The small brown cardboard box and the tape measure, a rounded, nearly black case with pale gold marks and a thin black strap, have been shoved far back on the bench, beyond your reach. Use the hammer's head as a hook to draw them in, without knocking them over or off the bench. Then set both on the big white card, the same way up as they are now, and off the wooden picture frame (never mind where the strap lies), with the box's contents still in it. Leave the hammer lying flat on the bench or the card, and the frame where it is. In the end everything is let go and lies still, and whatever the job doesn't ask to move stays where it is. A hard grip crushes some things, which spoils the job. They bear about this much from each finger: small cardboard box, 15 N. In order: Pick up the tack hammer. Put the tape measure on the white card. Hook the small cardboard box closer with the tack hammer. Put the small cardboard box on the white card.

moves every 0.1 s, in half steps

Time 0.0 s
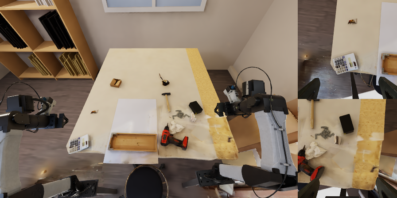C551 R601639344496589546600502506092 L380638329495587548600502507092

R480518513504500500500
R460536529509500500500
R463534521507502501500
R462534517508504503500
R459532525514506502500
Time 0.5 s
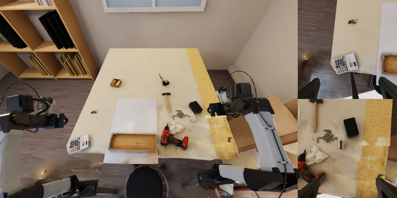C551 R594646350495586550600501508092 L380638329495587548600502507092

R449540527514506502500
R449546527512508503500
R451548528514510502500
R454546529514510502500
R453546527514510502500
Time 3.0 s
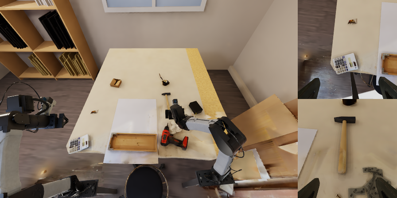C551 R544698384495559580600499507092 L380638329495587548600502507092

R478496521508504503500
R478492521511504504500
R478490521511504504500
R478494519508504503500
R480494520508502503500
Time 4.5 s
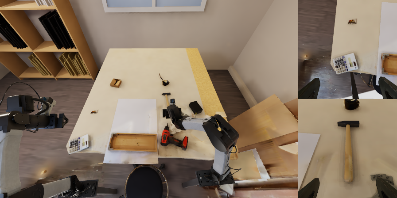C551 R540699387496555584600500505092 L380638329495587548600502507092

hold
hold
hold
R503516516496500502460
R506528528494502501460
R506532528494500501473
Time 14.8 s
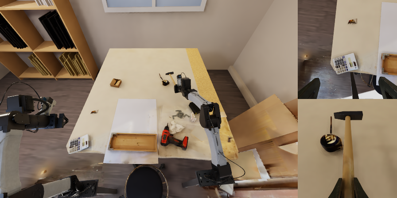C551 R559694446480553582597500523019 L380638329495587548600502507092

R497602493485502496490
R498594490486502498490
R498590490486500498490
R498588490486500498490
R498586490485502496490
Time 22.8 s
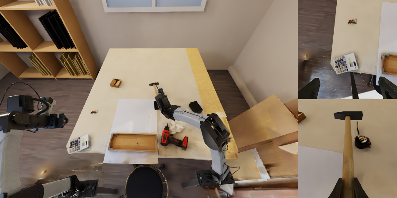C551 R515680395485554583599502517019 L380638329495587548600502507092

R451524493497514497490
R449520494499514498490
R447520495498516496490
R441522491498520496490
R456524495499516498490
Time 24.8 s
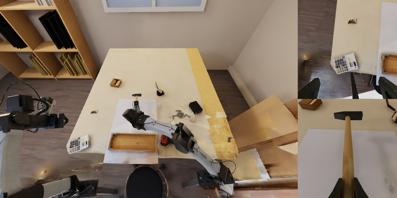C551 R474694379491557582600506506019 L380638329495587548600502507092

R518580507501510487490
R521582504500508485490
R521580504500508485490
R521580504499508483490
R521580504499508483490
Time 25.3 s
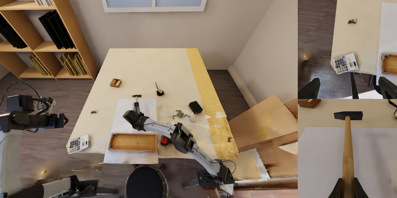C551 R474698379491557582600506506019 L380638329495587548600502507092

R521580504500508485490
R521580504500508485490
R521574504500508485490
R521570504500508485490
R523566503500508485490
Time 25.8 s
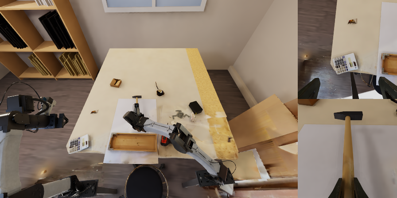C551 R474701380491557582600507506019 L380638329495587548600502507092

R523562503500508485490
R523562503500508485490
R521560504500508485490
R519554503499508487490
R514534502500506491490
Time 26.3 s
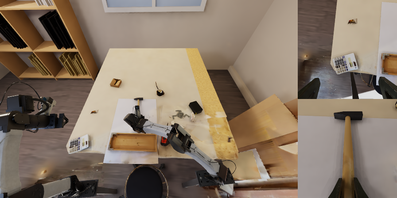C551 R476709379497558582600501503019 L380638329495587548600502507092

R508506503
R504498505
R503498503
R502498504
R499496503
R499496503
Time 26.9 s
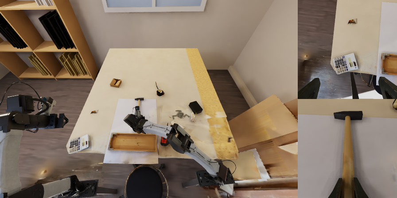C551 R477709379499557582600499502019 L380638329495587548600502507092

R499496503
R496496502
R496496502
R496496502
R498496501
R498496501
hold
R497496499
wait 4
R498496501498498501540 L525514511504500500500
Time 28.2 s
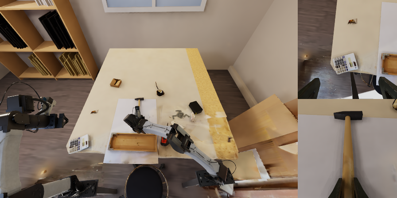C551 R477709380499557582600499502025 L380638330495587549600502507092

R498496501498498501540 L549528522509502500500
R499500498498498501540 L550530515508500499500
R498486496499498503536 L550532508508494499500
R497464499501498506528 L552530514513492499500
R496444500504498509510 L562538516513492499500
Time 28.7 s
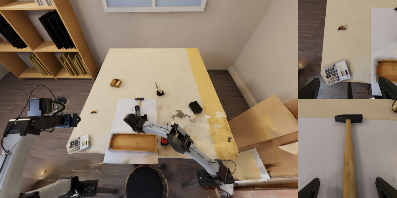C551 R477708380498556583600500502091 L393645336499583556600501501092

R508432512504496509500 L560542517511492500500
R521424523505494511500 L558542518512490501500
R534430531503492507500 L556542519512488501500
R534460527499494503500 L530526509509488500500
R539482529495490498500 L528526509509488500500
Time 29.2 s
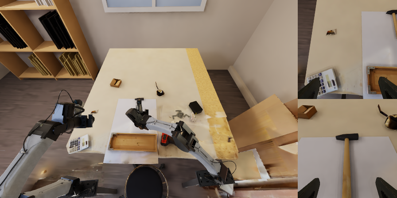C551 R479695385494551586600508502091 L407653341499579562600500501092

R541494528494486496500 L538528516513490501500
R545490532494482496500 L556538519513492501500
R535486524495486498500 L533530510507490501500
R536484526495484498500 L530534513506490504500
R538488527495482498500 L538542522508490503500
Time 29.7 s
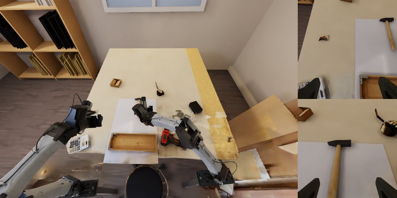C551 R487694392491551586600507506091 L418658345500572569600499501092

R548494533494480496500 L555552526509494505500
R537496525492484497500 L532544514504492505500
R537496525494482496500 L531542515506492504500
R535496524495480498500 L539540520510492502500
R544496531494478496500 L554550524511494504500
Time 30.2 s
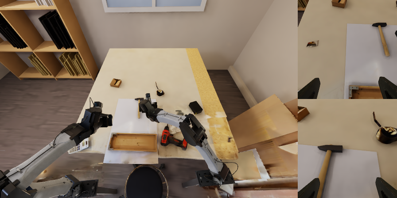C551 R495695399488552584599505511091 L430664351501567575600498500092

R537494523494482496500 L532546512502492505500
R537492523495482498500 L530544513505492506500
R535492524496480500500 L540538522511492504500
R541492528496478500500 L554550524511494504500
R533492520496482500500 L531546510505494506500
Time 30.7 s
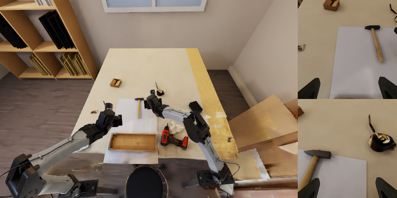C551 R504695407485554583599503516091 L442672356501562578600498500092

R536492521497480497500 L529544511505492506500
R534492522497478499500 L539540520511492504500
R541492528497476499500 L555550526512494503500
R532492518496482500500 L535538515507494506500
R533492520496480500500 L533530516509494505500
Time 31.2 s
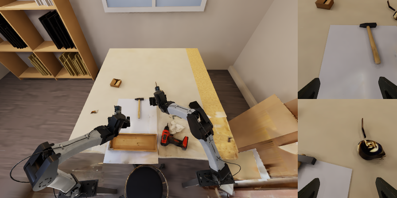C551 R513695415481555582598501521091 L451681359500558581600500500092

R531490521497478499500 L546522525516494502500
R537490529497476499500 L562530531516494502500
R529488522498482501500 L543522523511494504500
R526492524498480501500 L543512527513494501500
R522496525498478501500 L552508534519494498500
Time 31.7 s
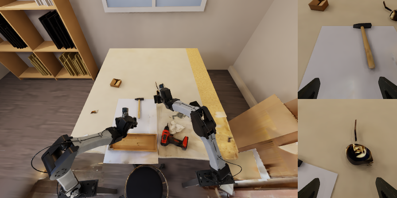C551 R522695421478555580596500527091 L461688364500552585600500500092

R524500529498478501500 L564518535517496499500
R523510523497482499500 L545520522512496501500
R515532515495482498500 L535514519512494501500
R505546506493482499500 L534502522513494501500
R502552505491484500500 L536504521512496501500
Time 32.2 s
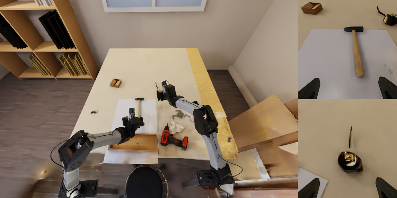C551 R527693425474554580595499531091 L471694368500546589600499501092

R505550506492486501500 L531506517510496502500
R505542506494488501500 L526504515510496502500
R503536507495488502500 L521500513508498503500
R501532506496488502500 L518500512508498503500
R500534504496488502500 L518500512508498503500
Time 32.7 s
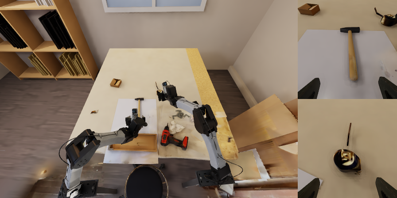C551 R528696427473555579594499533091 L475696370499544590600499501092

R502536504495488502500 L520502511508498503500
R503536503494490501500 L521502508506498504500
R501532502495490502500 L517498508505498502500
R500528500495490502500 L511494506
R497528499495490502500 L507494506
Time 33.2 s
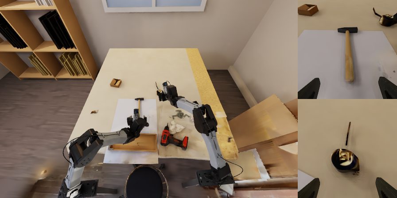C551 R529698428472555579594499534091 L477697370499542591600499501092

R497528499495490502500 L507494506
R497528499495492502500 L507494506
R497528499495492502500 L507494506
R499524498496494502500 L503496503
R497514497498494501500
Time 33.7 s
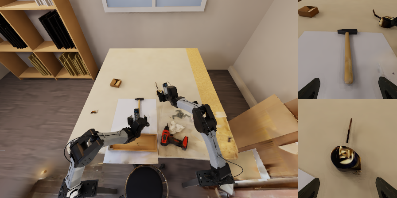C551 R529700428470556577593500537091 L478697371499541591600500502092

R497504497
R498504496
R501504497
R502504499
R502504499
R504504498
R502504499
R502504499
R502504499
R504504498
R502504499
R502504499
R502504499
R502504499
R502504499
R502504499
hold
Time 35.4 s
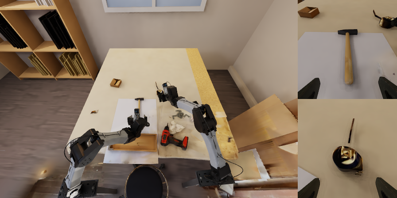C551 R529700428468556576592500539091 L478697371498541591600500502092

R494506516 L497518519500498500460
R485508531 L493534538500498500460
R487502530 L490534533499498503473
R484492538 L484536527497498503490
R480482544 L487528525
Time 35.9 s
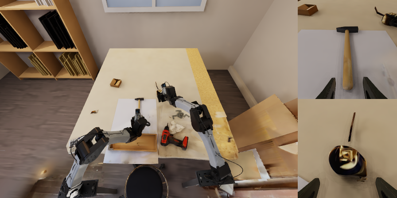C551 R527706432469558575592500539091 L478702375497540592600501503044

R477480547506500504500 L492526526
R485484531 L491522519
R488490523 L491518515
R487492519 L492512512
R486494517 L492512512
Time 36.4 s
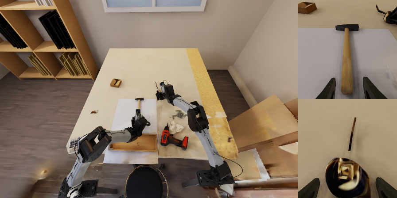C551 R525707437468557575592500539091 L479706376497540592600501503044

R487496515 L490514513
R486496513 L490516513
R484492514 L490514513
R483492512 L490514513
R484488509 L490510511
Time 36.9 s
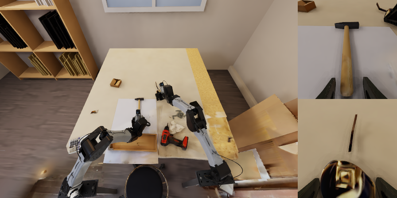C551 R524710439468557576592500539091 L479708377497540592600501503044

R487486506 L490508511
R488486503 L490504511
R487486501 L489504509
R487486501 L489506509
R487486501 L491504509
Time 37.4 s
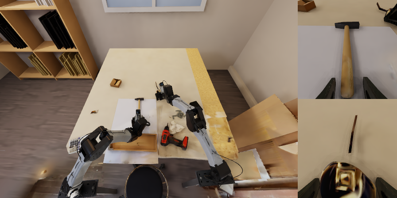C551 R524710440468557576592500539091 L478708378497540592600500503044

R487486501 L492504508
R492488501 L495504504
R496492502
hold
hold
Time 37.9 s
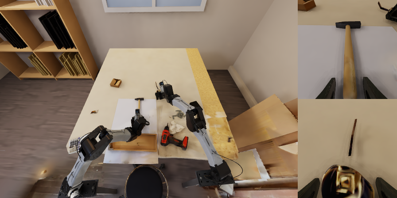C551 R523709440468556576592501538091 L477709378497540591600500503044

hold
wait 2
R497500499499498498460 L500500500500500500460
R497500499499498498460 L500500500500500500460
R497500499500498500460 L500500500500500500481
R498500501502500499460 L500500500500500500481
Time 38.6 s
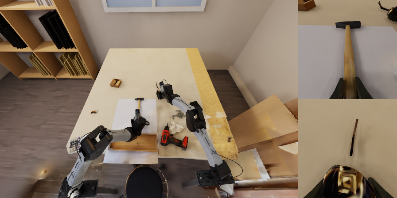C551 R523709440468557576592501538066 L477709378497540591600500503019

R497500499500498500460 L500500500500500500481
R497502499500498500460
R498478501504498500490 L503460503506500493490
R496458502508500503490 L504422505510500489490
R497438503511500504490 L493392523515500485490
R497418503511500506490 L480364539518502481490
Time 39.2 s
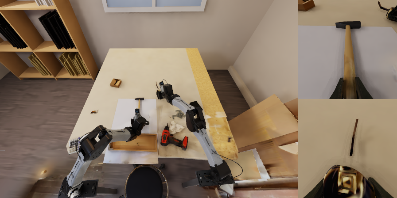C551 R523708441468556576592501538066 L477707380499541591600499501019

R492410497511498504490 L462364558517502484490
R487400490513498505490 L449376568516502486490
R484392488513498505490 L450398566514504492490
R478382486516498506490 L455412566512506492490
R479374487518498507490 L462408567513508494490
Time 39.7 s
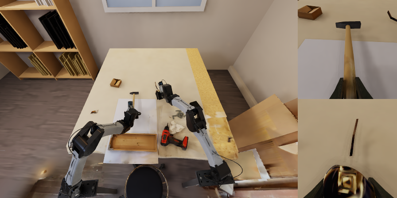C551 R521706438467556576592501540066 L464701392500541591600497502019

R484376489517498508490 L468408567515510493490
R474390470514498507490 L466414566513510494490
R462404449511496504490 L465424564511510495490
R448412433506494504490 L463430565510510498490
R458414449507496506490 L480440548512508497490
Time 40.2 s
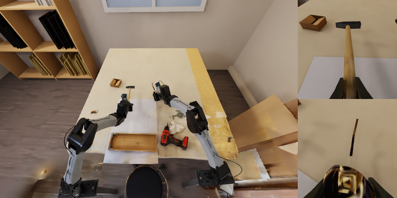C551 R513701429464557574590500544066 L453695405503540592600497498019

R459414453510496507490 L479450547510508498490
R465416450510498507490 L476462550506510499490
R462420440507498506490 L467464559504510500490
R472418458507500506490 L473462547506506499490
R464422455508498508490 L471456552508506499490
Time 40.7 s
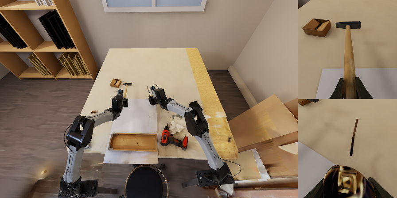C551 R504700418461558571588499548066 L445695414504542591600498496019

R464432448507498506490 L471454557508508499490
R464440444505498506490 L468452565508510499490
R463458446505498506490 L459452566509510500490
R466472454505500506490 L457452565509510500490
R483466472507502506490 L477454547509508500490
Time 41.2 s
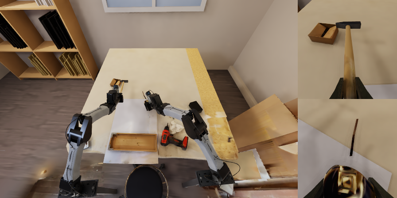C551 R495705407459561568585499552066 L434694426505544590600500494019

R497470488508504508490 L484452542509508500490
R504472500508504508490 L489452540511510500490
R507480501505506506490 L492450541511510500490
R507480501504504505490 L492452532510508498490
R506486499504504505490 L489452529510506498490
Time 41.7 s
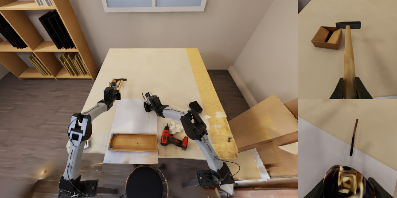C551 R494706406458558570586500552066 L429694432508545589600501491019

R508494499503504503490 L493452527510506498490
R508498499 L496452526510506498490
R508500499 L497452523510504498490
R505504498 L497452523510504498490
R507510497 L497452523513504499490
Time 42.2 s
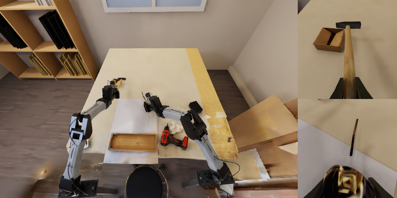C551 R494706407458556571586500551066 L427694435509545589599501490019

R507516497 L496452521513504499490
R507518497 L497452519510504498490
R508514494 L500452515510504498490
R508508494 L504450514512504497490
R507502497 L507450510512504497490
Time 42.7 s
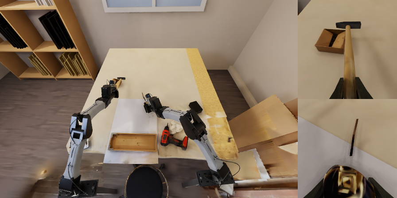C551 R494708406458557571586500551066 L425694437509545589599501489019

R505500498 L509452509512502497490
R505500498 L509452509512502497490
R505498498 L507452510512502497490
R505498498 L507454510510502498490
R505498498 L507462506508502499490
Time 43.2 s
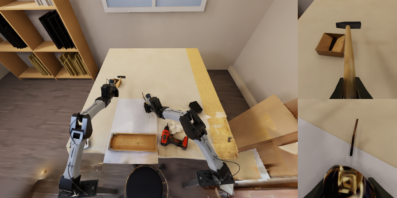C551 R494708407458556571586500551066 L426691438510543590599501488019

R505498498 L503474503
R504498498 L502486499
R504498498 L502488499
R504498498 L502488499
R504498498 L502488499
R502498499 L502488499
L502488499
L502488499
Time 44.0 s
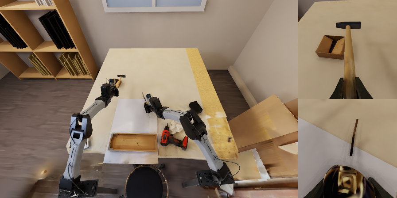C551 R495708406458556571586500550066 L426690438511542590599501488019

L502490499
L502490499
L502490499
L502490499
L502490499
L500490500
L500490500
L500490500
L500490500
R500496500500500500527 L507498506
R500496500501500502527 L515506513502502499490
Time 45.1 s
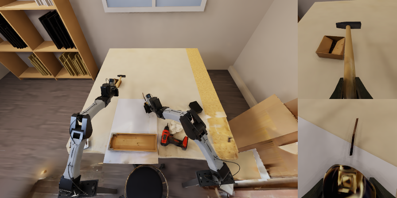C551 R495709406459558571586500550080 L426689439511541590599501488019

R499464503504500505522 L515516519
R494428507511500510500 L514536522
R492410508514500511500 L514574516492502501490
R501392506515498513500 L515616513484502503490
R510390502514498511500 L516642512479504503490
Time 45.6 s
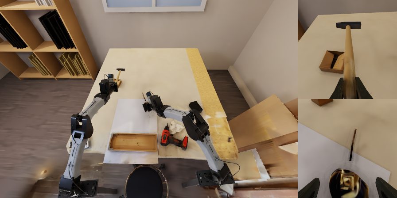C551 R495699406457553573586501550091 L427680443511534593599500488020

R513404499511496510500 L516640512482504504490
R530420484504492505500 L516626506484504503490
R549438472497488497500 L514612502487502501490
R556448468494486496500 L513602501487502501490
R558450468494482496500 L513604501490502502490
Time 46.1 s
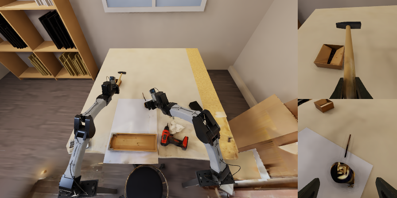C551 R504687400457556571585500552091 L427687444511536593599501488020

R557460461491480495500 L513612499489502500490
R552470459490478493500 L512618497487502501490
R532474473495482498500 L511620495484502503490
R525478478497484499500 L510628493482502504490
R523484477495484498500 L510628493482502504490
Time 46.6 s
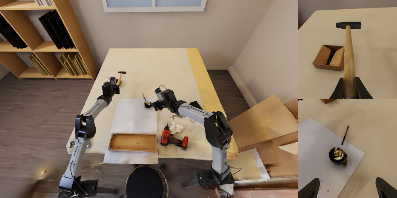C551 R514683393455563563581500558091 L428689445512535593599501487020

R525486478495486498500 L510622493484502503490
R522480486498488501500 L510614493486502502490
R517480488500488500500 L510610493486502502490
R512482488498488501500 L509614491484502503490
R511486491498490501500 L509618491484502503490
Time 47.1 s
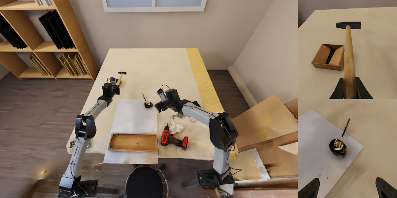C551 R518682390455567558578499562091 L428690445512534593599500487020

R511486491499490503500 L509618491484502503490
R514486492499492503500 L509620491484502503490
R512486492499492503500 L509622490482502504490
R507486497502494504500 L509620490482502504490
R502488499502494504500 L510618489482502504490
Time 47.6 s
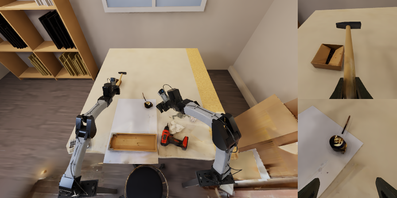C551 R521681388454569557577499564091 L428690446512534593599501487020

R500490500502494504500 L509618490482502504490
R498490501502494504500 L509618490482502504490
R498490501502494504500 L509618490482502504490
R498490501502496505500 L509608490484502503490
R499490503 L507580490487502501490
